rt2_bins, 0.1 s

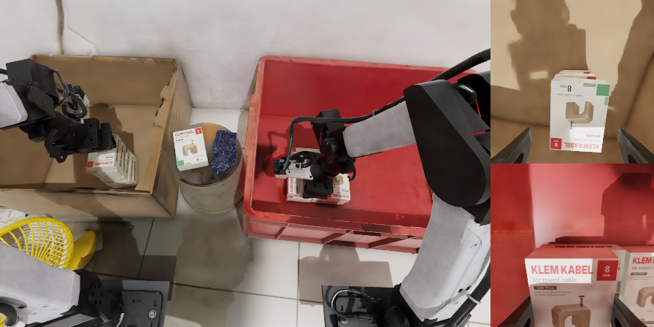R 305 -152 61, 3 19 -98, 100 -7 2, 65. L 342 373 178, 25 4 -97, 19 -98 1, 83. Camera 46 6 730, 43 1 -90, 3 -100 0

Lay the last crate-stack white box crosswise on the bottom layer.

0 128 128 128 129 127 128 106 128 128 128 128 128 128 22
